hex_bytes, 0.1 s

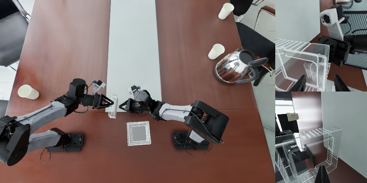R -82 811 167, -87 49 8, 49 87 -6, 1. L -133 766 173, 94 33 -9, 33 -94 -1, 48. Camera 874, 1 95 30, 100 -1 0

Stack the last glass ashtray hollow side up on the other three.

7FC8217B1800800800FEF7F580E7FD7FD7E5812F42
